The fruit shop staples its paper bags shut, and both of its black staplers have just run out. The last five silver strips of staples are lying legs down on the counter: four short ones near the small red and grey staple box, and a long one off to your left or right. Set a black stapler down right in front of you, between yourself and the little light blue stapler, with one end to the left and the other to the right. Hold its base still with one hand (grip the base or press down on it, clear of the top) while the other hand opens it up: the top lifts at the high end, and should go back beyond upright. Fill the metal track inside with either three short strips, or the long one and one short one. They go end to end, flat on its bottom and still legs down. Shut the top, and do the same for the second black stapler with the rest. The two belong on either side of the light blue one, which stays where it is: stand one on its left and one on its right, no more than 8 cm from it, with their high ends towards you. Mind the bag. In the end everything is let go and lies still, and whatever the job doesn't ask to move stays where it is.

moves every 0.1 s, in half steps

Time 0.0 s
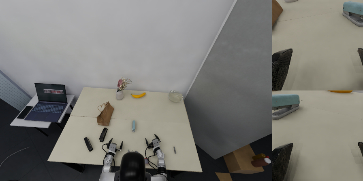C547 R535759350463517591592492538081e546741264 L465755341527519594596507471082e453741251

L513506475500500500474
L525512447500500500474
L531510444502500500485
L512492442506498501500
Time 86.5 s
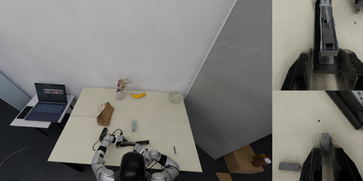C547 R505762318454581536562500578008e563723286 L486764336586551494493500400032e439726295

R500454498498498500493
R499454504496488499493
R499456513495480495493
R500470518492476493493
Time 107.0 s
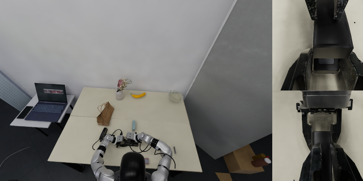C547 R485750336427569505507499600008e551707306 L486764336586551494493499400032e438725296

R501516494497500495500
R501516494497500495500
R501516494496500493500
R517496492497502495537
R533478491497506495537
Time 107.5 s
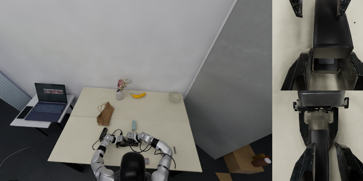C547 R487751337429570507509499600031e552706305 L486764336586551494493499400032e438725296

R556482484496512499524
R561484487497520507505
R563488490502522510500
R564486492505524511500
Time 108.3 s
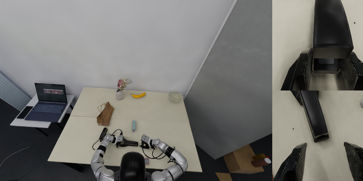C547 R513751333432569526536501593045e571703288 L486764336586551494493500400032e438725296

R549486499506520509500 L498464498
R551490499504520507500 L500464500
R545486500506520509500 L486474501499488496490
R553486501506524509500 L468484503499476494490
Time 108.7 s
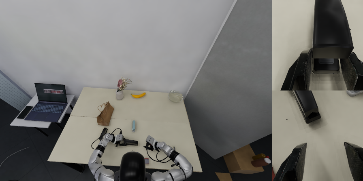C547 R524751331435567535548501588045e575701281 L484759336586551497496500400032e434723294

R557488500506524507500 L462486504499474494490
R553480501508522508500 L472486504501472494490
R559478499508524508500 L479490505501466494490
R555480500508522507500 L480494504501470496490
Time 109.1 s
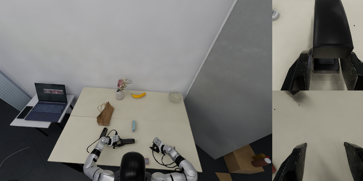C547 R536750330440565546561500579045e577696273 L478758336586550512514499401032e429722287

R524482505506512507500 L485492505501468494490
R504488507503506505500 L481494506503462495490
R499492506 L477496505501456496490
R499494504 L479494509501456496490
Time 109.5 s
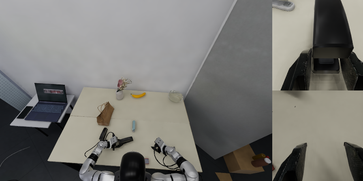C547 R538749330440563549564501577045e578695271 L475758337582548531536499407032e425722280

R501494504 L482492510503456495490
R501496504 L482496510502456498490
R501496504 L484496510502458500490
R499496504 L486496509502460500490
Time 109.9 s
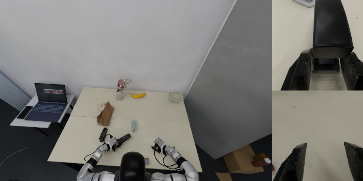C547 R538749330440563549564501577045e578695271 L472757338572546552559499419032e424722274

R499496504 L486498509500460502490
R498496502 L488500509500460502490
R498496502 L492500510500462500490
R498496502 L492502508498462500490
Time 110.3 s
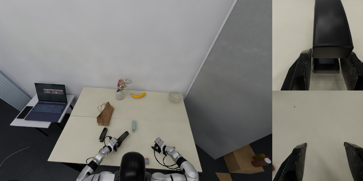C547 R538749330440563549564501577045e578695271 L471757340558546567576499435032e424723271

R498496502 L492502510498462502490
R499496504 L494506510497462503490
R499496504 L496506511497464503490
R498496502 L499506515497466503490
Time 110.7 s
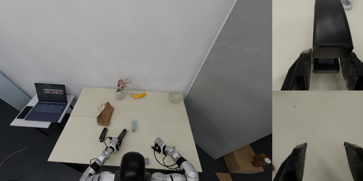C547 R538749330440563549564501577045e578695271 L470757343541548578589499454032e427727271

R498496502 L504504518497468503490
R499496504 L508506517495468503490
R499496504 L511510522493468504490
R499496504 L516510527493468504490
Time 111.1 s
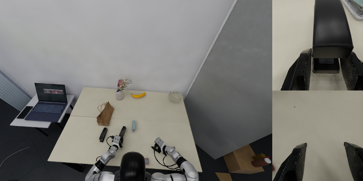C547 R538749330440563549564501577045e578695271 L472756348525549584596498472032e434733276

R498496502 L525512540493468504490
R498496502 L531516546491468506490
L538516551491476506490
L535518548493484508490
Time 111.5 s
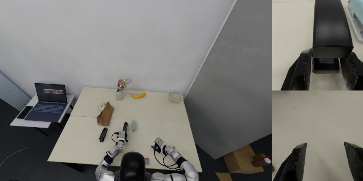C547 R538749330440563549564500577045e578695271 L479757358511552585599497489032e446737285

L521514530495492507490
L516514525497494507490
L518508525
L523506528
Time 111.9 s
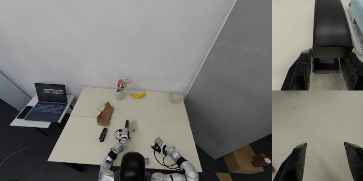C547 R537749330440563550564501577045e578695271 L483758363507554584600499493032e452736291

L514504517
L508512507
L504516501
L506516501
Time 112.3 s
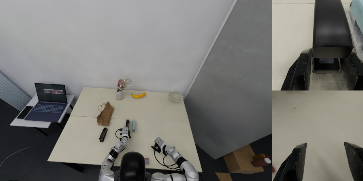C547 R537749330440563550564501577045e578695271 L483760365506554584600499494032e453736292

L505518497
L505518497
L505518497
L505518497
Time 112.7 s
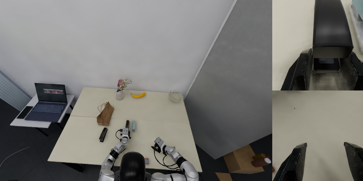C547 R537749330440563550564501577045e578695271 L483763365506554584600499494032e454736292

L505512497
L505506497
L505506495
L505506495
L505506495
L505506495
L505506495
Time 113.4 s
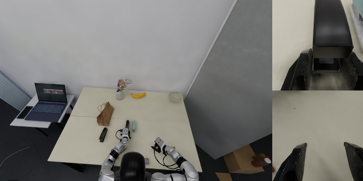C547 R537749330440563550564501577045e578695271 L483763365506553585600499494032e454737291

L505506495
L505506495
L503504495
L503504495
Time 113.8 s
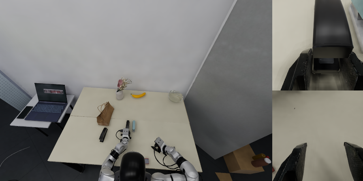C547 R537749330440563550564501577045e578695271 L484764365506553585600500493032e454737291

L502504498
L502504498
L502504498
L502504498
L502504498
L502504498
L502504498
L502504498
L502502498
L500502498
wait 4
L502502498500500500523
L502502498500500500523
L500500500500500500519
L492500502
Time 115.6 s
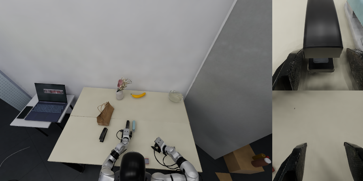C547 R537749330440563550564501577045e578695271 L485764364508553584600499491052e454737291

L490500502
L490500502
L490500502
L490500502
L492500502
L492494481
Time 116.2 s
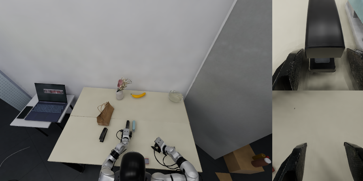C547 R537749330440563550564501577045e578695271 L485764364507553584600500492053e454737290

L492488463
L497476449
L503466450
L506450454505500495500
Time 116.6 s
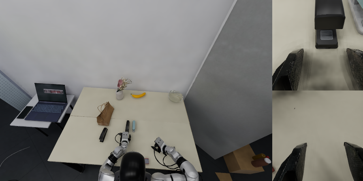C547 R537749330440563550564501577045e578695271 L483762355505555584600502493053e450739285

L505442456505500495500
L482460455505502495500
L457482454505504495500
L465492471505502495500
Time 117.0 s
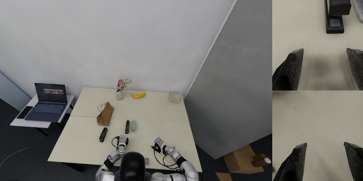C547 R537749330440563550564501577045e578695271 L477759347504555584600503493053e445739278

L467486479507504492500
L456488479507504492500
L443492474505504495500
L444484478507504492500
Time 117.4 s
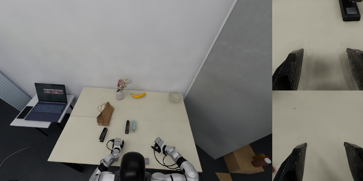C547 R537749330440563550564501577045e578695271 L468759342506555584600503491053e437736270

L440482476507504492500
L449480483507502494500
L448478485509504494500
L441480482509504494500
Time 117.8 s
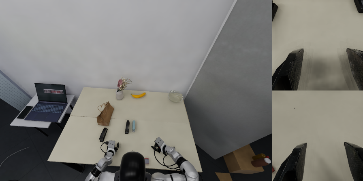C547 R537749330440563550564501577045e578695271 L457759336509555583599501488053e429730262

L448482489507502496500
L447476493509502496500
L438480489507502496500
L446486489506500499500
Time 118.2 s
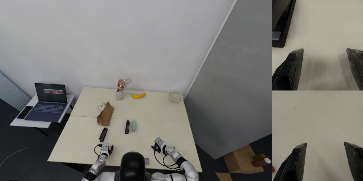C547 R537749330440563550564501577045e578695271 L447758333511554583599500487053e425723255

L446480498510502498500
L439482495508502498500
L446486496506500501500e497482476
L450484505508502500500e501492485
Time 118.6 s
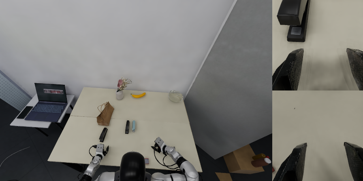C547 R537749330440563550564501577045e578695271 L439757331513553584599499486053e424719251

L452488506508502500500
L446492504
L458492503
L469494509
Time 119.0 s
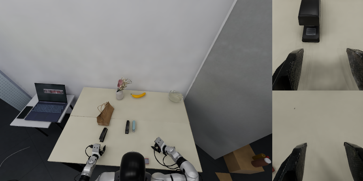C547 R537749330440563550564501577045e578695271 L433757332514551585599498485053e424718250

L477496515503502503500
L480496519
L483498516
L487500513
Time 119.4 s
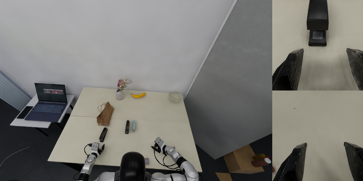C547 R537749330440563550564501577045e578695271 L431758334514551585599499484053e423719253

L487500515
L487500515
L488500509
L491498504
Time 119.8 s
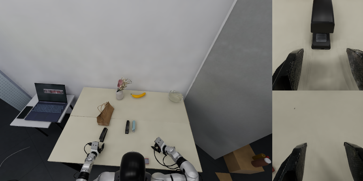C547 R537749330440563550564501577045e578695271 L430759336514551585599499484053e423720254

L492494502
L495492503
L495492503
L495492503
L495492503
L495492503
L495492503
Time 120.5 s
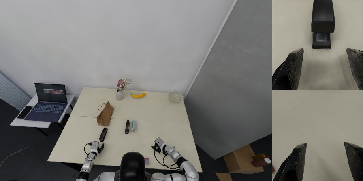C547 R537749330440563550564501577045e578695271 L429758336514551585599499484053e423720254

L494494501
L496496501
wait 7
L501502504
L502506510502502500500
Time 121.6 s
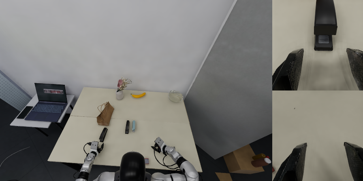C547 R537749330440563550564501577045e578695271 L429758337514550585599500484053e423720255

L503508512
L505510513
L505512513
L506510511
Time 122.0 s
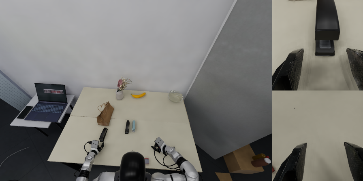C547 R537749330440563550564501577045e578695271 L429759339514549586599500483053e423721257

L506512509
L506512511498502498500
L507510513
L506512511
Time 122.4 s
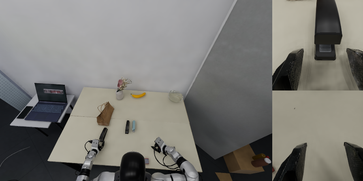C547 R537749330440563550564501577045e578695271 L429760341515550586599500483053e423722259

L506512511
L506510511
L506512511498504498500
L507512513
